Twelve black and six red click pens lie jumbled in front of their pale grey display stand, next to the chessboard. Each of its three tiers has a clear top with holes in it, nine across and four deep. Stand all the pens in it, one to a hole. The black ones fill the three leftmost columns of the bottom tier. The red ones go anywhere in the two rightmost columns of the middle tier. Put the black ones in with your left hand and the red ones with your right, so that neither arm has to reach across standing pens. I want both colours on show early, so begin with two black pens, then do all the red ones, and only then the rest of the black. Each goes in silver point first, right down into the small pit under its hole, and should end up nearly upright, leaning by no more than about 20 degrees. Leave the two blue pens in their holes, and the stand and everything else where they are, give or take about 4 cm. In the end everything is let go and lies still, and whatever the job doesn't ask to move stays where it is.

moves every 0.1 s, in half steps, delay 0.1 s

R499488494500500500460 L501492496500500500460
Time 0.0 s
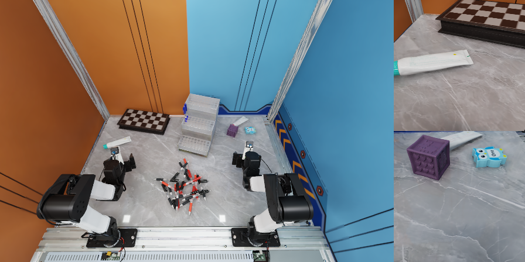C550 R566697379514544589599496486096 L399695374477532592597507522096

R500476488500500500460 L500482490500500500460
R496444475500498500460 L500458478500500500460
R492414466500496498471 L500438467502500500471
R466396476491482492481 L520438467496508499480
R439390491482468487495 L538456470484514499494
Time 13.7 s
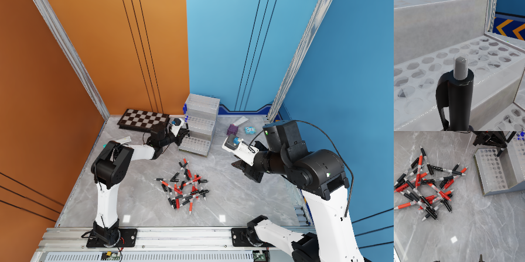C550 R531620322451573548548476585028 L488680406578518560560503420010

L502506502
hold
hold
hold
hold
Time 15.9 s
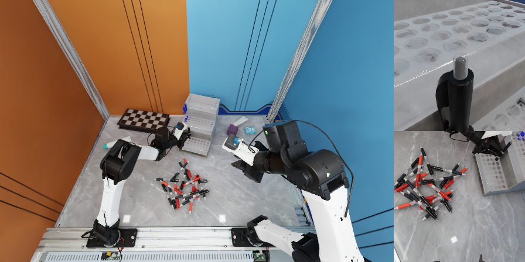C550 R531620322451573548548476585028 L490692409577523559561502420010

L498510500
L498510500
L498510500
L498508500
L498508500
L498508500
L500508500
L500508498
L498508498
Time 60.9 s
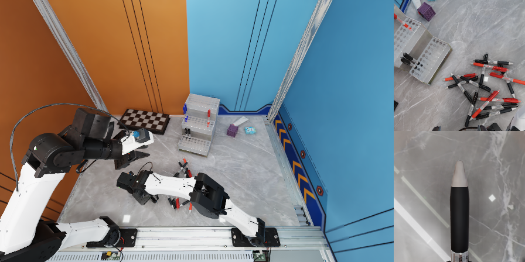C550 R440709327484596524567493574010 L459617329563567539526529408028

R487532504492506509490
R484516501498502510490
R487508506501502508490
R493506507
R497506506
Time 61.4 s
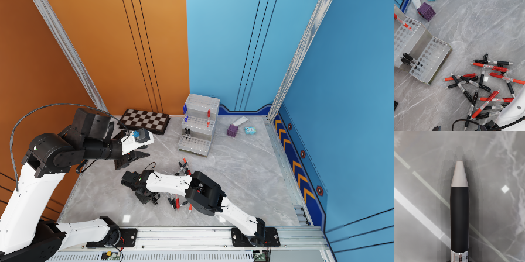C550 R440715328483597517570499572010 L459617329563567539526529408028

R497504508
R499504508
R499504508
R501504506
R501502506
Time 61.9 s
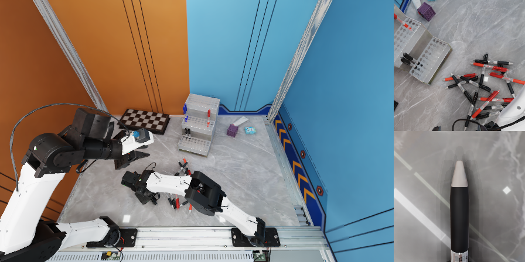C550 R439716328482597517570500572010 L459617329563567539526529408028

R501500506
R501500506
R503500505
R503502505
R504500503
R504500503
R504502503
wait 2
R502502500502500498514
R502500500502500498511
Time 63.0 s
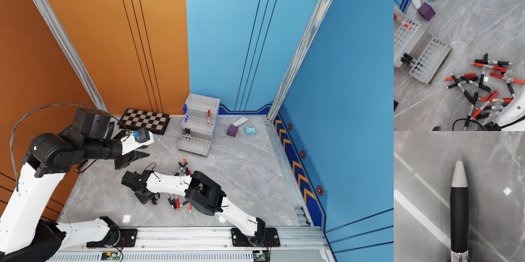C550 R439716328481597518570501571011 L459617329563567539526529408028

R502500500502500498509
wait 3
R502488498
R504474499
R519446505493494495500
R532420512486490489500
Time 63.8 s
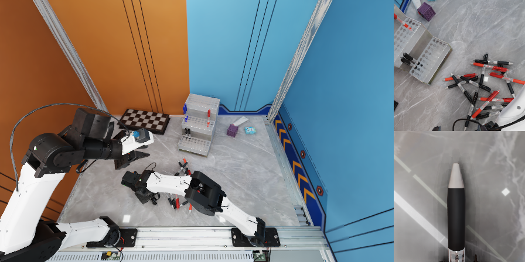C550 R439716329482597519570499571021 L459617329563567539526529408028

R565400523469478489500
R597396537455468488500
R633410531445462488500
R645404517440458496500
R609416490450462508500
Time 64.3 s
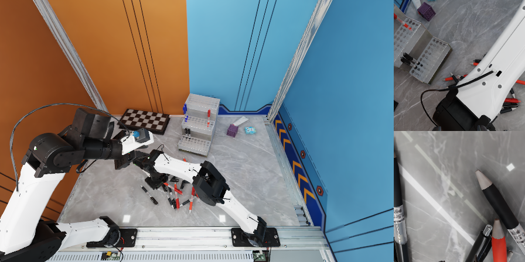C550 R455707339492600498565507576021 L459617329563567539526529408028

R572432474461466516500
R531458461475472516500
R505476462483478515500
R493476472491486515500
R487466483495490515500
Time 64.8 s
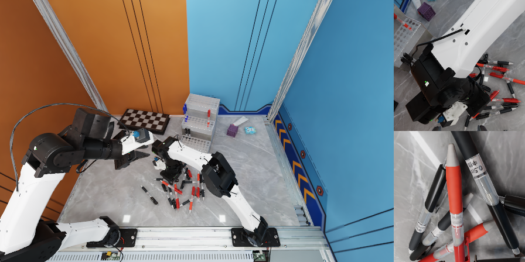C550 R470704338494597477556522580021 L459617329563567539526529408028

R484460489499494516500
R483456493500494514500
R483456491500496514500
R485454491500496514500
R487456492500496512500
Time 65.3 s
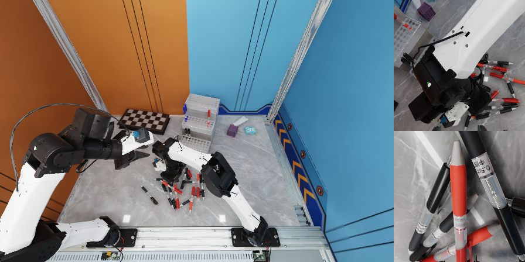C550 R469705338493597475554524581021 L459617329563567539526529408028

R489464494500496510500
R493480495
R499496496
R503506496
R502506498
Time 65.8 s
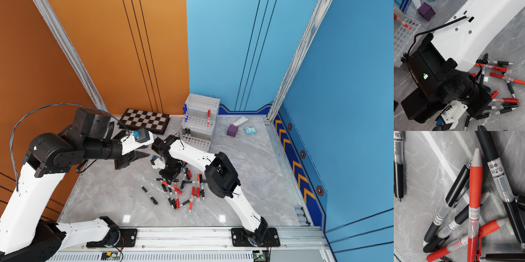C550 R468699337487596476551527582021 L459617329563567539526529408028

R500506498
R500506500
R500506500
R502506500
R502506502
R502506502
R502506502
R500514502
R498522502
R496542501
R496562501500498500500
R498570500
R496568501
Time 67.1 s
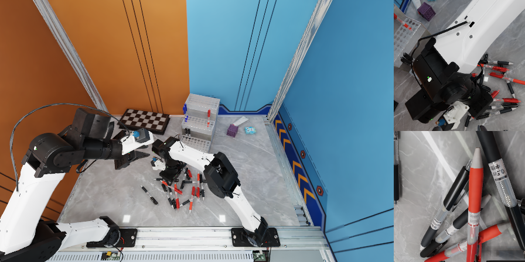C550 R468702337488596475551527582021 L459617329563567539526529408028

R491558505
R491552505
R494550501
R498548500
R500544498
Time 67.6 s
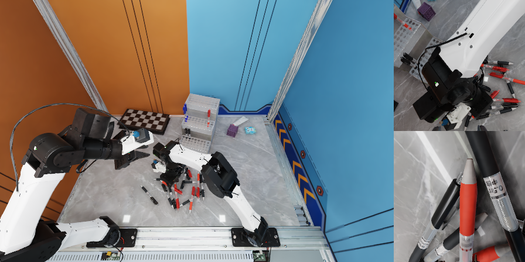C550 R467708337487596476550527582021 L459617329563567539526529408028

R500540498
R503534496
R503530496
R503530496
R503528496
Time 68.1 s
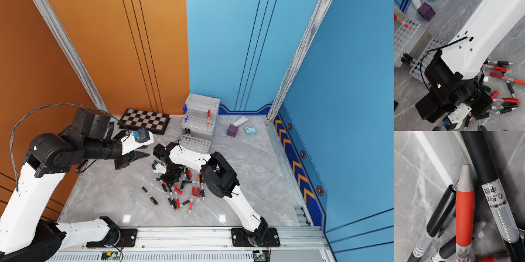C550 R467710338486596477550527582021 L459617329563567539526529408028

R503528496
R505524495
R503516496
R500504498
hold
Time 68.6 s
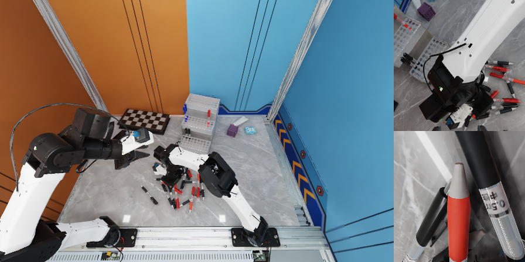C550 R467714337488596475550527582021 L459617329563567539526529408028

hold
hold
hold
R500498500500502500485
R500498500500500500485
R500498502502500498494
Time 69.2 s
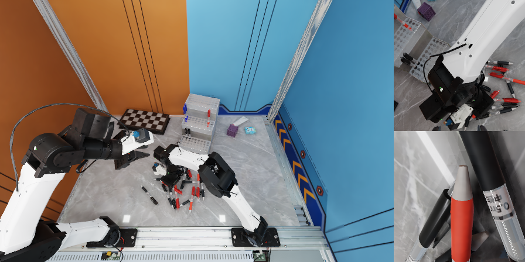C550 R467714336487596475550528582012 L459617329563567539526529408028

R501500504
R503500505
R501500504
hold
R501498504
R502492502
R502486502
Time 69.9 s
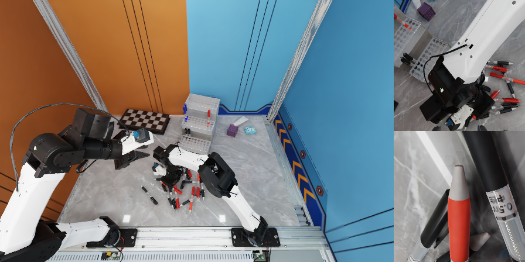C550 R467714336488596475549528582010 L459617329563567539526529408028

R507458505502498500490
R515430507502494502490
R545406508507472505490
R575390513512450510490
R616396512520422512490
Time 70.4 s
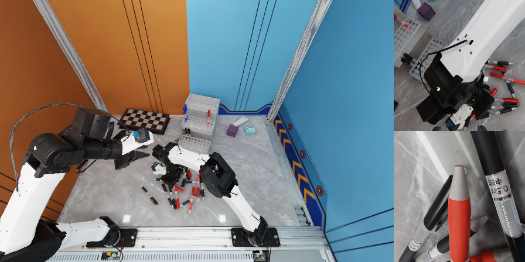C550 R469709337491597477544524587010 L459617329563567539526529408028

R644416511522404512490
R662450500523388508490
R662474491521376506490
R655498484519370505490
R647510481519368507490
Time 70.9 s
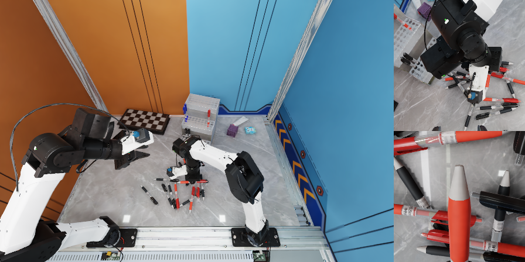C550 R498698336499599484488516598010 L459617329563567539526529408028

R640526476517370505490
R633538470513372504490
R602550475511390504490
R576560483510408504490
R537560498507438505490
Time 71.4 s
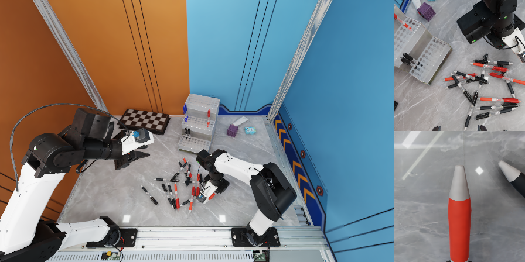C550 R526706328509599491426513566010 L459617329563567539526529408028

R511556508507462507490
R496536513507480509490
R496528510505490507490
R500516502501496504490
R502510498
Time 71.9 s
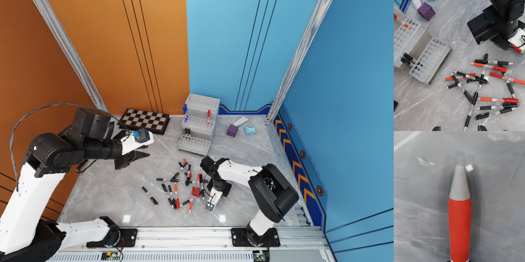C550 R528715328508600497413509549010 L459617329563567539526529408028

R505506495
R508506491
R508506489494500501490
R508506489494500501490
R508504491
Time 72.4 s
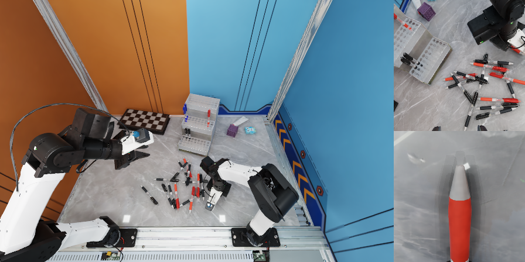C550 R528715329508600498413508549010 L459617329563567539526529408028

R505502493
R501500494
R499500494
R499500494
R501500496
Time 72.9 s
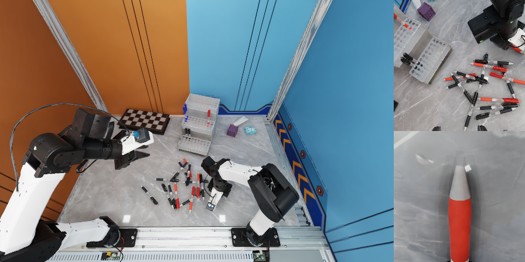C550 R529716328507600497413508549010 L459617329563567539526529408028

hold
hold
hold
R500498498500500500514
R500498498500500500511
R500500500500500500509
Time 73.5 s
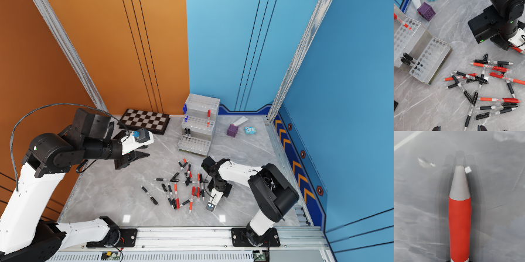C550 R529716328507600496413508549016 L459617329563567539526529408028

hold
hold
hold
R500486500
R502472500
R504446503500512498500
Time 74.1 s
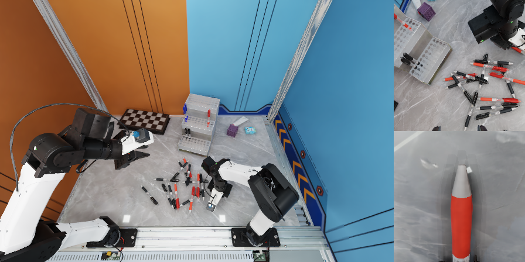C550 R529716327508600495413509549021 L459617329563567539526529408028

R500422510504522501500
R499424516508554501515
R504438513506582499515
R509460508504608499509
R504472511504624499500
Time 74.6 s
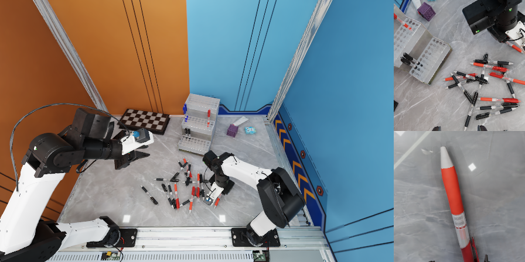C550 R530706329507600495427509568035 L459617329563567539526529408028

R502474514506632499500
R497474520508638499500
R494474523508640499500
R494474523508640499500
R494476523507640497500
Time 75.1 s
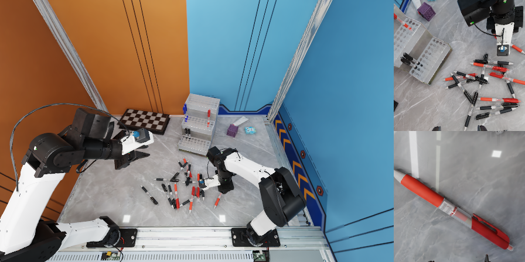C550 R532703330506599492496509600036 L459617329563567539526529408028

R496476524507642497500
R496476524507642497500
R496478526507642497500
R496478526505642497500
R495478528505642497500
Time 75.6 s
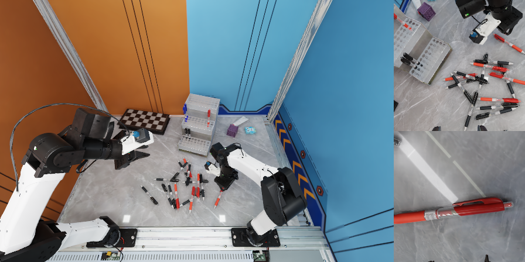C550 R534700332504599490571505570036 L459617329563567539526529408028

R497478530505642497500
R497478530505642497500
R497482530503638496500
R497484530503634496500
R497502528503610496500
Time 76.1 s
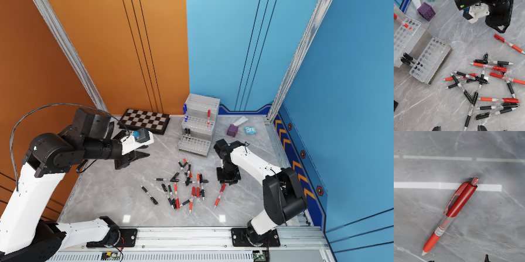C550 R535698334499599488600500495036 L459617329563567539526529408028

R496518526505588497500
R496528526504556499500
R494534521506534499500
R496524524508520499500
R494514523510512500500
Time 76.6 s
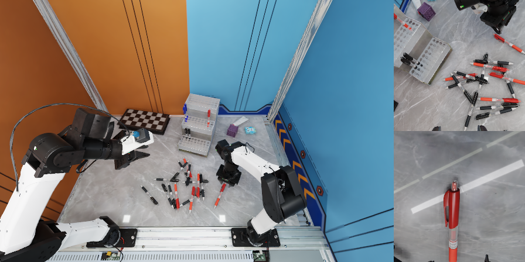C550 R535701335497599486589496455036 L459617329563567539526529408028

R494506525510508502500
R494504521508506501500
R497504520508504499500
R497504518506504499500
R497504516506504499500
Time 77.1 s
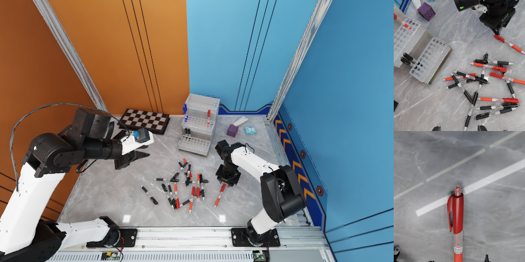C550 R534702336496599488588498452036 L459617329563567539526529408028

R500502512
R501500508
R501500504
hold
hold
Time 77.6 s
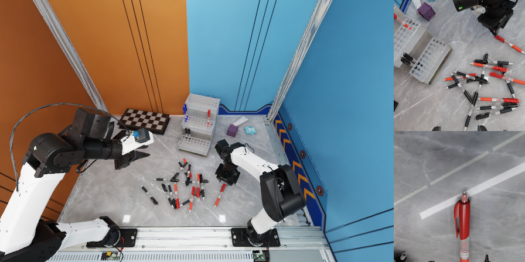C550 R534702337495599490587499451036 L459617329563567539526529408028

hold
hold
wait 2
R500506498
R499514496500498502500
R497536491
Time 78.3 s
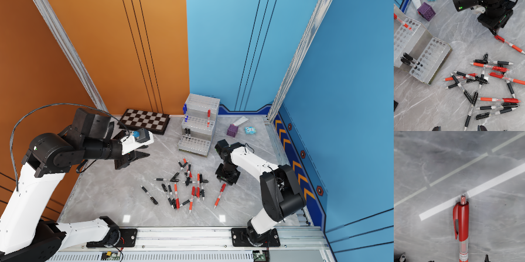C550 R534703338496600491587499451036 L459617329563567539526529408028

R495554491498496502500
R495560495
R491558503
R491546507505498505500
R488536508505498505500
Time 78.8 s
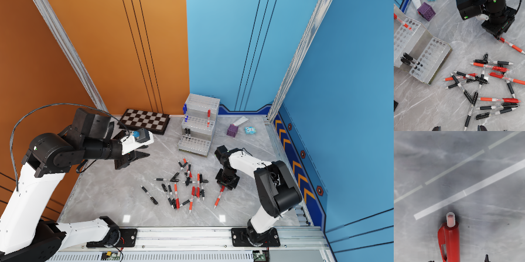C550 R535712335497599488587496451036 L459617329563567539526529408028

R488524508505498505500
R490518508503498505500
R491510505
R494506501
R494506501
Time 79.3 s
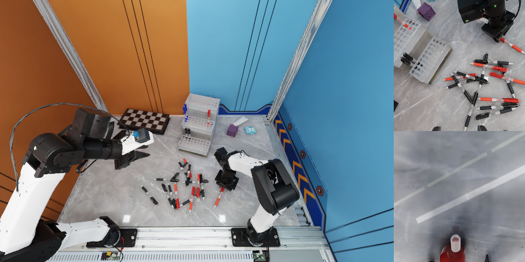C550 R535716336497599490587498451036 L459617329563567539526529408028

R494506501
R494506501
R492506501
R494506499
R494506499
R494506499
R496506499
R496506499
R496506499
R496506499
R496506499
R496506499500498502470
R496506499500498502470
R503506494498498498485
R508506489497498495491
R508498489497498495491
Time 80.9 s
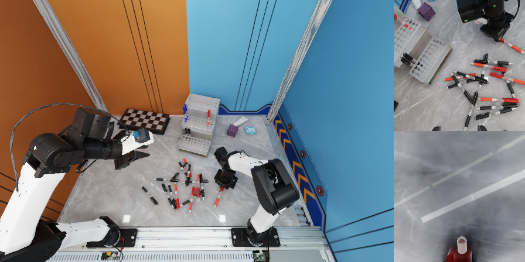C550 R533716337493599492587502451016 L459617329563567539526529408028

R508492487495498495491
R500470502502494500490
R491446515509490506490
R467422563536478525490
R443400616566468542490
R430376656594456553490
